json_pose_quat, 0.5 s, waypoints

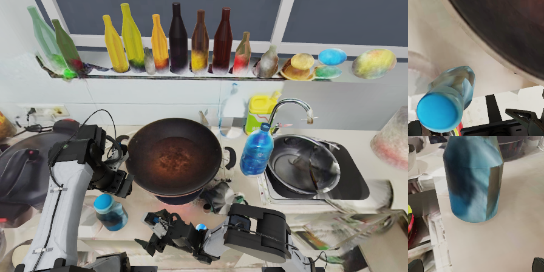R 149 228 217, 34 90 -29, 93 -36 -2, 91. L 212 302 383, 19 -4 -98, -21 -98 0, 90. Camera -102 48 988, 66 -2 -75, 0 -100 3
{"right": {"position": [0.149, 0.228, 0.217], "rotation": [0.346, -0.666, -0.448, -0.486], "gripper": 0.091}, "left": {"position": [0.212, 0.302, 0.383], "rotation": [0.011, 0.990, -0.105, 0.096], "gripper": 0.090}}

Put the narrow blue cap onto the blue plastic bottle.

{"right": {"position": [0.139, 0.186, 0.265], "rotation": [0.278, -0.736, -0.413, -0.458], "gripper": 0.092}, "left": {"position": [0.240, 0.217, 0.413], "rotation": [0.041, 0.968, -0.075, 0.238], "gripper": 0.092}}
